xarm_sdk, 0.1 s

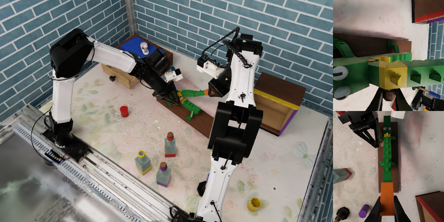R 397 -110 205, 5 40 -91, 99 -15 -1, 18. L 379 29 81, 17 -71 -68, -11 -70 71, 19. Camera -164 -296 817, 51 35 -78, 57 -82 0
right.set_servo_cartesian([397.2, -109.9, 205.2, -179.5, -23.8, 81.0])
right.set_gripper_position(164)
left.set_servo_cartesian([378.7, 29.2, 80.9, 134.0, -11.4, 2.7])
left.set_gripper_position(173)

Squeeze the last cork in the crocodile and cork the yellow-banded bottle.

right.set_servo_cartesian([397.2, -109.7, 205.4, -179.5, -24.0, 81.1])
right.set_gripper_position(126)
left.set_servo_cartesian([393.7, 27.9, 80.8, 134.0, -11.7, 2.7])
left.set_gripper_position(61)
